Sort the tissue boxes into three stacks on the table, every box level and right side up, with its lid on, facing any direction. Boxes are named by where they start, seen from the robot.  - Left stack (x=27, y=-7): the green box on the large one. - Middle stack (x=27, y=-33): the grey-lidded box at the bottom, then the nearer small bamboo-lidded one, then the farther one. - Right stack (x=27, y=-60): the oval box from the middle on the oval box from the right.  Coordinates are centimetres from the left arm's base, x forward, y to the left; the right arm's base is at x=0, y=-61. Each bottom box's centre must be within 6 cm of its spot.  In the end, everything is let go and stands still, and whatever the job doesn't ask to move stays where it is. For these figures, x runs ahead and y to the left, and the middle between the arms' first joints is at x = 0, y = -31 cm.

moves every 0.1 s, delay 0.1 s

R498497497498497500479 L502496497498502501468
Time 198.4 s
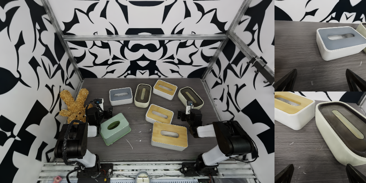C551 R589710378504549587600492500096 L442704379515540590599491488095

R496493495497494500479 L503492494497505501468
R490487485492486501488 L508486482492510502482
R485481477489480503500 L514481474489516502500
R478477465485473504500 L517476465485519502500
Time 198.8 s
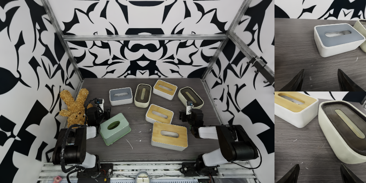C551 R588708375498552585600493506075 L444702376518544588598491484064

R471476457482468505500 L520479458480522501500
R465479446480464504500 L525487448476525505500
R462482437479461504500 L528493439474528509500
R460486428479458502500 L527503430473530517500
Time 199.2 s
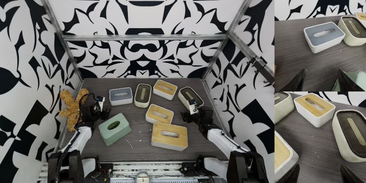C551 R583695366476559577594496533075 L448690367531555578594493467063

R459487423480456500500 L524507424473531524500
R457493418484453495500 L526509420474534527500
R457498414488451492500 L523509419474535528500
R460503411489450489500 L518508425475532525500
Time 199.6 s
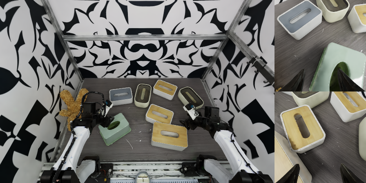C551 R573689348453570554574498567075 L457688348538576552580502440063

R463503411490450487500 L513506432475528521500
R468501421491456488500 L509509453482519514500
R473501431491462490500 L507512472488511508500
R481505454493476494500 L502510485493505505500
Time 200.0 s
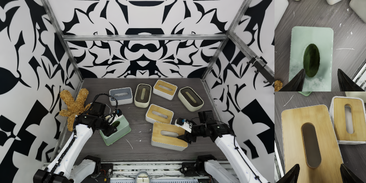C551 R561690325443579523534497594075 L463690332534590526560501420063

R487507473494487497500 L500506492496502503500
R494505487496496499500 L498504493497500502500
R498504492497499499500 L499503493497500501500
R500504494497500499500 L499503493497500501500
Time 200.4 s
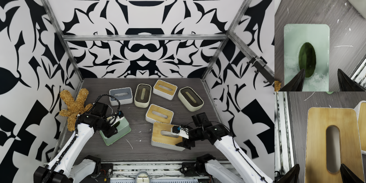C551 R556691317443581512517498598075 L464691331532592523558501418063

R500503494497500499500 L499503493497501501500
R500503493497500500500 L499502494
R500503493497500500500 L499502495
R500503494497500500500 L500501497
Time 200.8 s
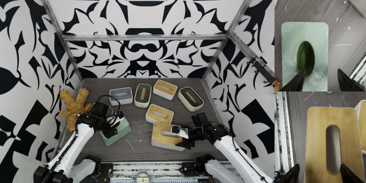C551 R556692317444582512518498598075 L464691330531592522558500418063

R500501495
R500500496
R500500496
R500500497
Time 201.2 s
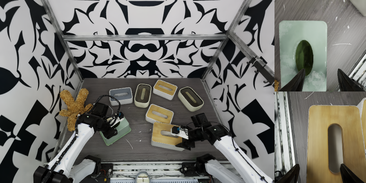C551 R556692316444582510518500598075 L464691329531593521557499418063

hold
hold
hold
hold
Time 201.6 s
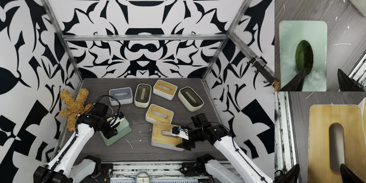C551 R556692316444582510518500598075 L464691329531593521557499418063

R495501501 L503506506
R491502503 L506511511502501499500
R485508505 L508518514
R483513510502502501500 L509521516503500499500
R484517511503503500500 L510520516504499499500
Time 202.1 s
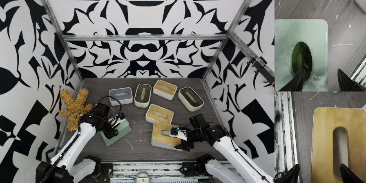C551 R553693314443582507515502599075 L465696330531593519556498417063

R487517513503504500500 L510519516504499499500
R485517516504504500500 L509515514504498499492
R483518517505504500500 L507511513504498499492
R483518516505504500500 L505503510503498498461
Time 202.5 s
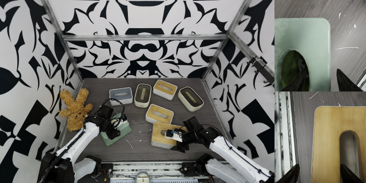C551 R549700314443582505515504599075 L467703332531593518555498417058

R485516516505504501500 L503497508503499498465
R489510516505504501492 L502483508504499497481
R491505515506503501492 L502471509505500497486
R494500512505502501461 L499461519504503497486
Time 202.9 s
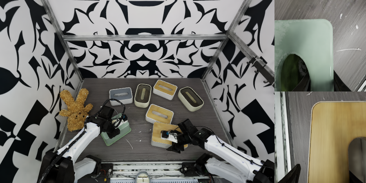C551 R545707315444583505516505599070 L468704332531593519555499417036

R497497509504501501464 L496453531504505496485
R496485508504500502481 L489448549504507496490
R494473510505501503484 L485449556503510496490
R480465513506504503484 L481450560502512497490
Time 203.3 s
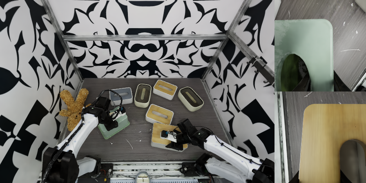C551 R544706316444582507516503599049 L464692342531593519555499416036

R466459517508507505484 L480451560502512497490
R442459519509510507490 L479458560502511498490
R427463524509514508490 L478465560501509498490
R414466528509511509490 L480473555500506498490
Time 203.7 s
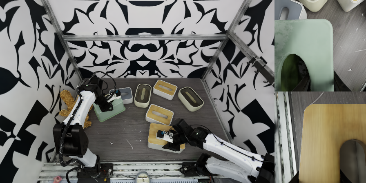C551 R536701313446584505516505599049 L456680365531593518549500413036

R407465533510507510490 L482477550499504497490
R404465538511497513490 L490484533499503497490
R402466538511487515490 L497489520499502496490
R406471537509481513490 L502492505499502496490
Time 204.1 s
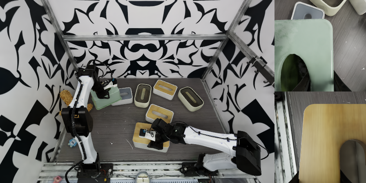C551 R513701316449586503516506599049 L449676382530594517547500412036

R410476532507477511490 L503492501500502496490
R414478531506475510490 L503491502502501496490
R419480529506474509490 L503490504503501496490
R427482530505474508490 L503490506504501496490
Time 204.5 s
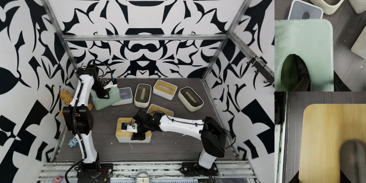C551 R487700325447585494497506600049 L449676382531594513547497412036

R434484531504475508490 L503490506504501496490
R444486527503477507490 L502492505503501496490
R452489523502479506490 L501495504502500497490
R464496519503484506490 L500498502
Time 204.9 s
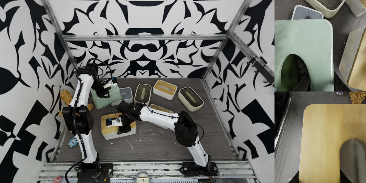C551 R466700333447583482475505597049 L450674383533593515546498411036

R472502516503488506490
R483502512504492508490
R485497512505495510490
R487496512505497511490
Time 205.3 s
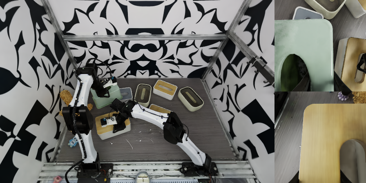C551 R459704335450583477465505593049 L450674383535593515546498411036

R486499513505498511490
R492513508503500505490
R498527504502502500490
R499525503
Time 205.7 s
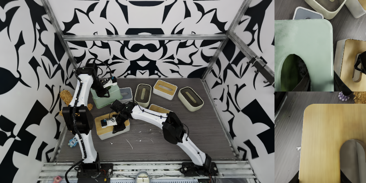C551 R458707336447582477463502593049 L450674383535593515546498411036

R500524504
R500524505
R500524504
R500524504
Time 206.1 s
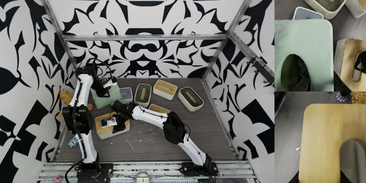C551 R458707336446581479465501594049 L450674383535593515546498411036

R500524504
R500524504
R500524504
R500507503500500500518
R500489502501499502518
R508476503501498503515
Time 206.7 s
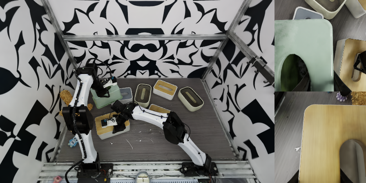C551 R458707336446582479465501594058 L450674383535593515546498411036

R515463506501498504500
R523445510502498505500
R530430514503499506500
R538439519503502503509
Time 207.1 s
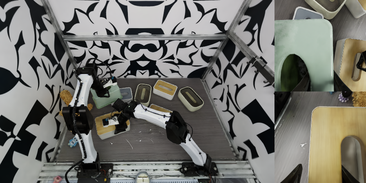C551 R462701336447581477463502593066 L450674383535593515546498411036

R543454522504506500509
R555472530502515498505
R568485538500523496500
R581494543498529492500 L503494492503502501490
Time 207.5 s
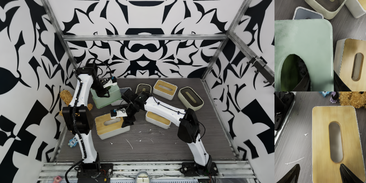C551 R476688342445582482471502596074 L450674383535593515546498411036

R585494547497531491500 L506489485505503502490
R584496546497531491500 L512489466505505501490
R585500542495530491500 L516487450505507501490
R586503540495530490500 L520489436505510500490
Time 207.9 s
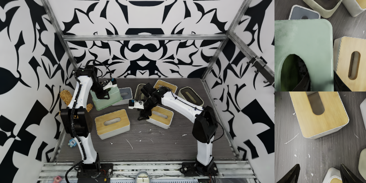C551 R503688355449586493502510599074 L451674377535593515545497411036

R587503539495530489500 L522494430505511500490
R587504541495530488500 L520502429504511500490
R586507542495530487500 L519508430502510500490
R588509541494530487500 L516510443502508500490
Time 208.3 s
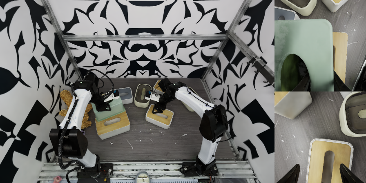C551 R531690369457590501535515592074 L457672353536592513537499407036

R589511541494529486500 L514511454501505500490
R589512542494529486500 L509516474502503500490
R590514540494529485500 L506523487
R591513538494529484500 L503524497
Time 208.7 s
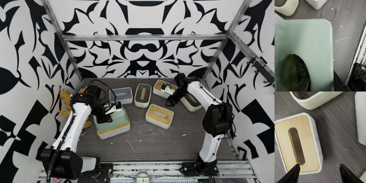C551 R558692382468594508564515576074 L461675338537592511530499405036

R592510536495529484500 L502522501
R587510534495528484500 L501519503501500500490
R583512531495526485500 L499518503500501500490
R557515524497518488500 L499516501
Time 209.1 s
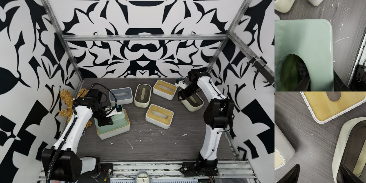C551 R585694395483598512585508553074 L461680338537592511530499405036

R535518517498511491500 L501515500
R518514508498506494500 L501515500
R509508507500503495500 L501515500
R508505507501502496500 L501515500
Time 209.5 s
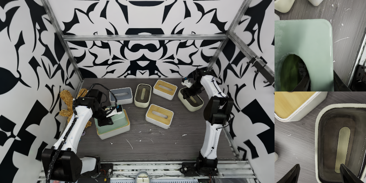C551 R595698399491599511591504542074 L461680338537592511530499405036

R507503507501501496500 L501515500
R507503506501501497500 L501515500
R506503506501501497500 L501515500
R505503506 L501515500
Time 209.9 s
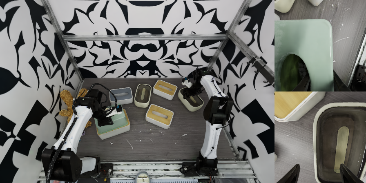C551 R596699399492599511591503541074 L461680338537592511530499405036

R504503505 L501515500
R503502503 L500515500
R502501501 L501515500
L501515500
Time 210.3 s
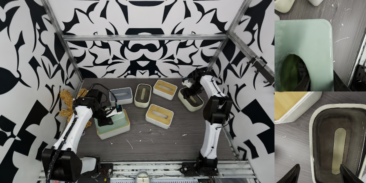C551 R597699401494599512591501540074 L461680338537592511530499405036

L500515500
L500515500
L501515500
R500508500 L499511497498500501520
R500517500499499500500 L498507493497499502520
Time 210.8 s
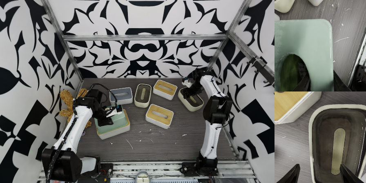C551 R597699401494599512592500540074 L461680338537592511530499405038

R500527500 L495499491496500501515
R499533499 L493491487495500501500
R499535500 L487476486495501501500
R499533502 L484466483495502500500
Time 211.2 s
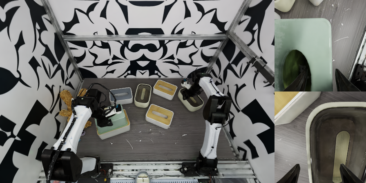C551 R597706401494599512591501540074 L459678338537592511531499405054

R499526502500499500494 L485469491495502500522
R498521501500499500494 L490479498494502500522
R497506500501499501461 L498493524495501500513
R496494498501499501464 L503502549497499501500
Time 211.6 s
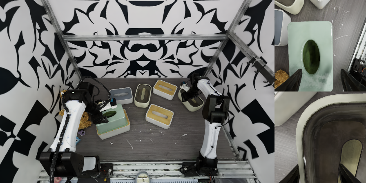C551 R597712402494599512591500540061 L455666340536592513532501405076

R496474498503499500481 L503506566497497501500
R496455498506499500483 L502508572496496502500
R492453491507502500483 L503509571496497503500
R489454484509505499483 L504511566495498503500
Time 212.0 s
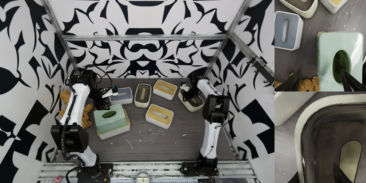C551 R597712402494599511592501540050 L454666359536592513534500406077

R483458464509510499490 L508527558498502506500
R479466448508514500490 L511543552500506508500
R477475436506518500490 L517566542501509511500
R477480433507520500490 L520580543504510513500
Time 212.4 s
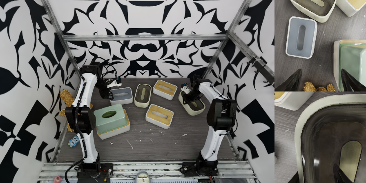C551 R592705387495599512595501532050 L457673383533593513531502405077

R478487434508522500490 L519578539504511511500
R479494434508522500490 L518572538502511509500
R482498443507521500490 L510549531503507506500
R485500451506519500490 L505528522503504504500
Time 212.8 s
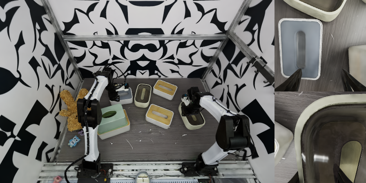C551 R584704361497599512599501514050 L464695395527596510521505402077

R491506472507513500490 L501509511504502503500
R495513487507509500490 L501502506503502503500
R499518499505505499490 L501505501501502503500
R500519504504502498490 L501506499499501503500
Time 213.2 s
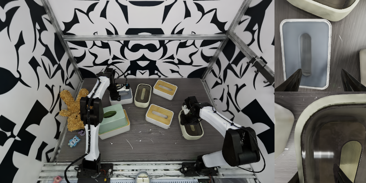C551 R581708349498599513600502502050 L464698399527595513519508402077

R501517504502501499490 L501506499499501503500
R501517501500500499490 L501506499499501503500
R501510500 L501508497499501503500
R501509499 L501507497
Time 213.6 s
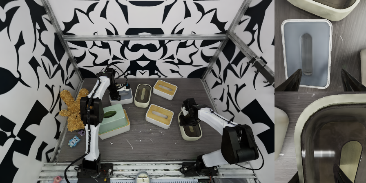C551 R581712350499599513600501501050 L464698399526596514519510402077

R501509499 L500507498
R501509499 L499507497
R501509499 L499506497
R500509499 L499505497
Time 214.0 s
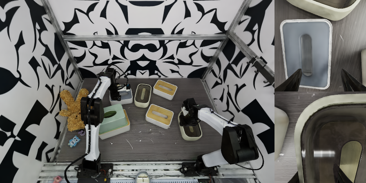C551 R581712350499599513600501501050 L465699399524596514518510402077

R500509499 L499502499
R501509499
R501509499
R501509499
R499503498500499500514
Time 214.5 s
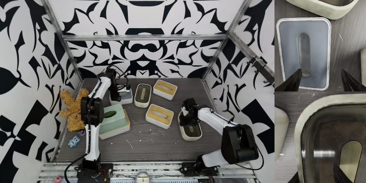C551 R581712350499599513600501501050 L465699399524596513518509402077

R498497497500499501514
R499487495500499501511
R499477492
R499461489500499500511
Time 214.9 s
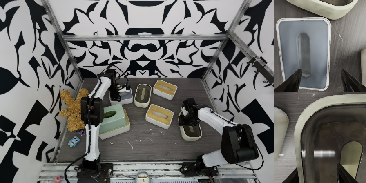C551 R581712349499599513600501501063 L465700399524596513518509402077

R499449486500499500511
R491457489500492500506
R483471490498485500500
R465488494497471499500
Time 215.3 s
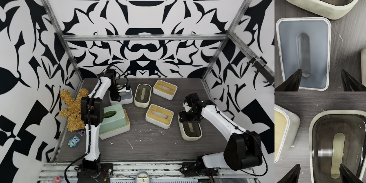C551 R580699350498599516600501503073 L465700399524596513518509402077

R452494500498461499500
R439498507499452500500
R435499510500448501500
R435499509500446502500
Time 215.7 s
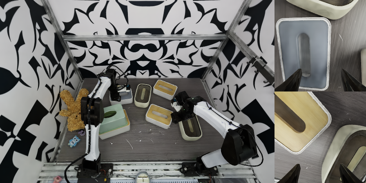C551 R564698351495599512592500540073 L465700399524596513518509402077

R436500506499444502500
R444500505499450501500
R452500505499456500500
R468506504500471500500
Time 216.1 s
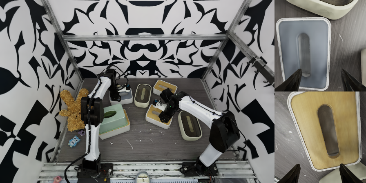C551 R543698356490599508560500580073 L465700399524596513518509402077

R480511504500482501500
R491509500500491501500
R494505500500494502500
R495501498500496502500
